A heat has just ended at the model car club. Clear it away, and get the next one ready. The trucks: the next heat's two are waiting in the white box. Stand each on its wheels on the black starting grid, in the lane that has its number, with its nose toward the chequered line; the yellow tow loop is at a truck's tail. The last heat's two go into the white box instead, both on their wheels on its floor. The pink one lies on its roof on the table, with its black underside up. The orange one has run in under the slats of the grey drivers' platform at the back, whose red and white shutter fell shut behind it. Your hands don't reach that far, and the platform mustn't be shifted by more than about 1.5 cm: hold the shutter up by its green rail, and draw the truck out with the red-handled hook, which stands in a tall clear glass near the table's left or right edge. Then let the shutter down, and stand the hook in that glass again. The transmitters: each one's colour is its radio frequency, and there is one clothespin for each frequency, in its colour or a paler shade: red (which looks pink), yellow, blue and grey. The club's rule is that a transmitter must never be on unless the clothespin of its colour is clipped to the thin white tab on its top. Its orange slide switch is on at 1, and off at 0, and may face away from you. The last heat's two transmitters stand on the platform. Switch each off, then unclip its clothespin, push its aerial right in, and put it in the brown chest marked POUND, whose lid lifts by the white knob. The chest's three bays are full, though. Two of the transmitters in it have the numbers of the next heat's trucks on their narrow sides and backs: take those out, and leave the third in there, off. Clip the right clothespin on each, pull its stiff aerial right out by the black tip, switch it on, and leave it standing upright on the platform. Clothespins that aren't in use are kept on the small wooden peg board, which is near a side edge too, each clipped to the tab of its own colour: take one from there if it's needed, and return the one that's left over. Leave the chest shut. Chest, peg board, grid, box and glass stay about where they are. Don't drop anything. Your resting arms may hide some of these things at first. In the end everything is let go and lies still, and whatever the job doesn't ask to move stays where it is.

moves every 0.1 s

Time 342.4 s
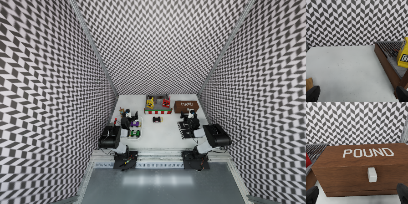C551 R588691377502512599600500498105 L443689378510512599600498491105

R501500499499502504500 L501494498497503503500
R502500498497503509500 L501489496495506506500
R503500497496506516500 L502478494492510511500
R505496496495509521500 L504474494488514514500
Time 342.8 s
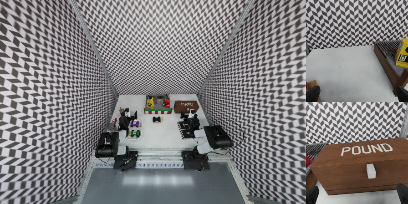C551 R589692376504516599600508495105 L443683377513514598599503487105

R505497495494510524500 L507478492483517517500
R505499496493511526500 L510488488479519518500
R505499498493511527500 L511497484475520519500
R504500499492512527500 L511500481474520518500
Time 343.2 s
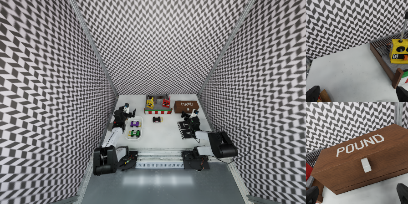C551 R591692374509523597594530484105 L443671376523528593594518472105

R504499499492512527500 L510496479475521518500
R504499500492511527500 L510492477477521518500
R505499501492511527500 L510494476478521518500
R505500502492512527500 L510499476477520517500
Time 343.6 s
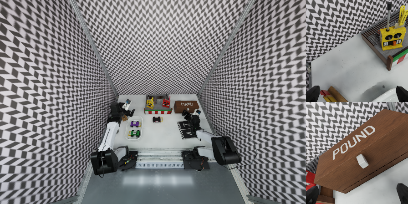C551 R591692374511534593582550472105 L445663374530548582583528453105

R504499504492512527495 L508507475477520517500
R505498506493512527495 L507509474478520517500
R506496508493512527494 L507512474479520517494
R505496509494511527500 L507514474480520517494
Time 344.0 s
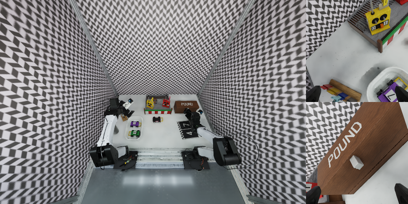C551 R593692375513544589563566459099 L445664370533568566569531434101

R503497512493511527494 L505519475480519517492
R501500513492510527495 L505523475481519518494
R500502515492510528492 L504529476481519518491
R501501515492510528495 L503532477482519518494
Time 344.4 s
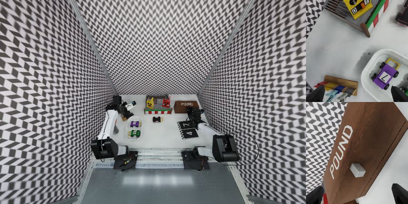C551 R595692380510553584540576448091 L447671365530583547551527418090

R501500515492510528493 L501535479482519519491
R500499516492509527495 L500536480483519519494
R499499516493509527492 L500536481484519519490
R499499515492509527495 L499535482485518518493
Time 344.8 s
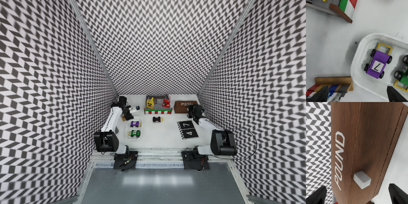C551 R596692385505560580514578440083 L448682361522594528531521407078

R498500510494507520500 L498534482485517517490
R497498505497504513500 L498533481485515515494
R496498501498501507500 L497531481486513513500
R497497502499501504500 L497521483489509510500
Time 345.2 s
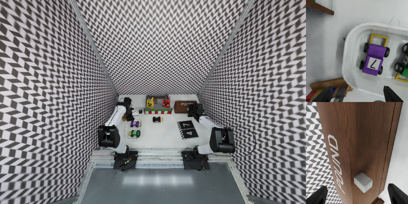C551 R596693386500564577501577436081 L448691359511598516515515402071

R498496503 L497517485490508508493
R499495504 L498515486491507507493
R500495504 L499516485490507507500
R500496503 L499516484490506506500
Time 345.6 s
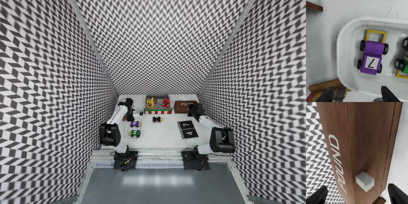C551 R596692386500564577499577436081 L448694359506599512509512401064

R500498501 L499514485490506506500
L499514485490505505500
L499514485490506505500
L499512485491505505500
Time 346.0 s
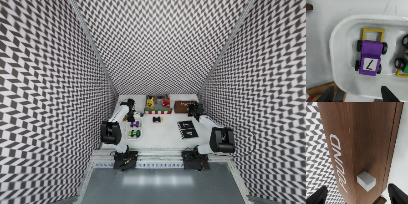C551 R596692387500564577499577436081 L448697358502600508504508400064

L499509485492504504500
L499506486493503502500
L499505487493502502500
L499505487493502501500
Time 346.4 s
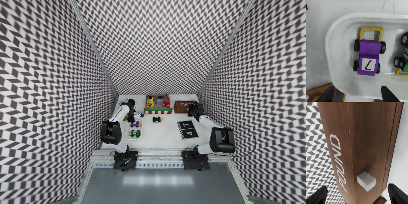C551 R596692387500564577499577436081 L448698357500600506502506400064

L500504488494501501500
L500503491496501501500
L500501494
L500500497
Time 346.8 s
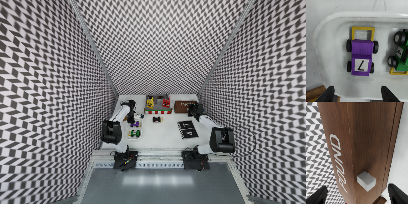C551 R596692387500564577499577436081 L448699354500600502501502400064

hold
hold
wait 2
R500503504 L501507500500501500500
R499506507 L501515499
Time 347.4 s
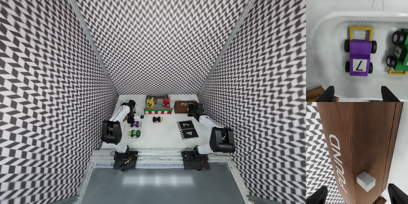C551 R596693387500565576499576435081 L448700353499600500501500400064

R499511513 L501525499500503499500
R499511519 L502532503501504499500
R499506519 L502530507503504499500
R499500516503500499500 L503525510504502499500
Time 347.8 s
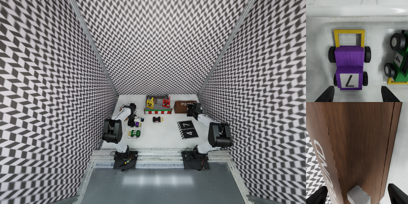C551 R596699390500567574499574433081 L448710350499600497498497400064

R498493512504500499500 L503518512505501499500
R498491510504500499500 L503516512505501499500
R498489508503500499500 L502511511504501499500
R498489506 L502507509503500499500
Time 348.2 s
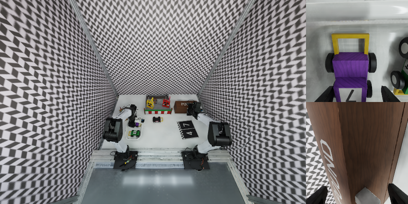C551 R596697392500565576499576435081 L448714351499600498497498400064

R499480505 L502502509503500499500
R499474502 L501501507
R498467501 L501501506
R498463501499500499500 L501501506
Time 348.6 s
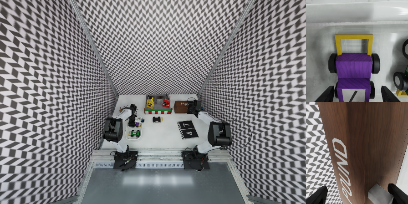C551 R596693394500567574499574433081 L448714352499600500497500400064

R498454506 L501501505
R498447511503500499500 L501501503
R499444517505500499500 L501500502501500499460
R498444523506500499500 L500500501500500499460
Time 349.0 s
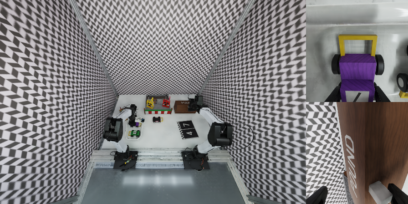C551 R596681396499570572499572430081 L448714353499600501497501400041

R498450528505500499500 L500500500500500499460
R498460531503500499500 L500501498499500499463
R498472532 L501501498499500499463
R498478533499501499500 L501501498499500499463
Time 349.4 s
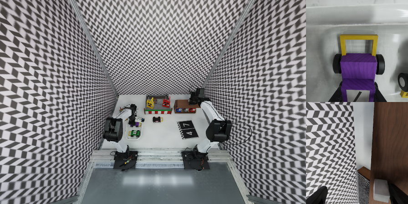C551 R596669406499568573499573432081 L448714354499600502497502400038

R498483532 L501486498
R498486531 L501471498
R499491524499501499500 L501463498
R499494524 L500451501
